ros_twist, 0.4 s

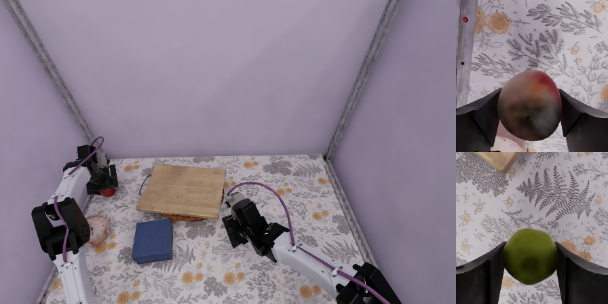R 302 -94 112, 61 34 -71, 48 -88 0, 58. L 525 460 69, 45 13 -88, 28 -96 0, 65. Camera -75 -62 885, 71 0 -71, -2 -100 -1

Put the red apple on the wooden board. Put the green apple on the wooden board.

right_twist: {linear: {x: 0.000, y: 0.000, z: 0.043}, angular: {x: 0.00, y: 0.00, z: 0.00}}
right_gripper: {position: 0.017}
left_twist: {linear: {x: 0.000, y: 0.000, z: -0.002}, angular: {x: 0.00, y: 0.00, z: 0.00}}
left_gripper: {position: 0.024}
